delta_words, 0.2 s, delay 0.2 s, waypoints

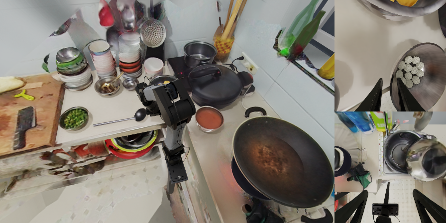R 453 475 -219, 43 89 12, 26 1 -97, 92. L -32 731 559, 29 91 31, 96 -28 -8, 32. Camera 778, 1 79 62, 100 -1 0

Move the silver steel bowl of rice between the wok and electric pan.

R right 0 L down 1 cw 1 close 32
